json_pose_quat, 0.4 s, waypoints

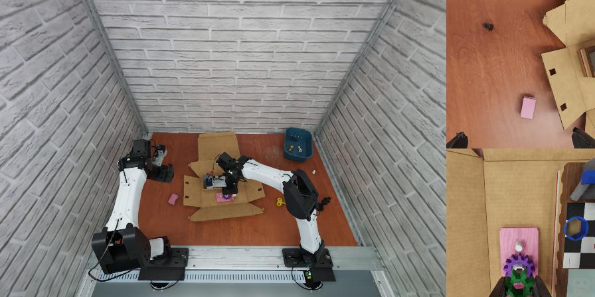R 277 49 72, -3 29 -96, 100 9 -1, 25. L 294 327 203, 41 -7 -91, -17 -99 0, 85. Camera -124 64 901, 63 -1 -78, 0 -100 1
{"right": {"position": [0.277, 0.049, 0.072], "rotation": [0.112, -0.666, -0.731, -0.098], "gripper": 0.025}, "left": {"position": [0.294, 0.327, 0.203], "rotation": [0.017, 0.973, -0.085, 0.212], "gripper": 0.085}}

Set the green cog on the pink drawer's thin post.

{"right": {"position": [0.276, 0.063, 0.062], "rotation": [0.127, -0.650, -0.739, -0.119], "gripper": 0.022}, "left": {"position": [0.294, 0.327, 0.202]}}
